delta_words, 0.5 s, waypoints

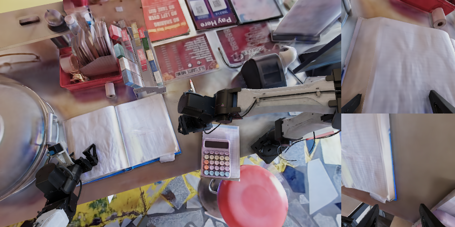R 56 687 153, -37 92 -10, 89 38 24, 59. L -350 738 76, -3 61 79, 91 -31 28, 90. Camera 910, -1 95 30, 100 1 0

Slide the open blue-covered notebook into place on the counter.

R right 0 tipaway 0 open 1 L right 22 down 7 away 1 cw 3 tipright 3 open 1
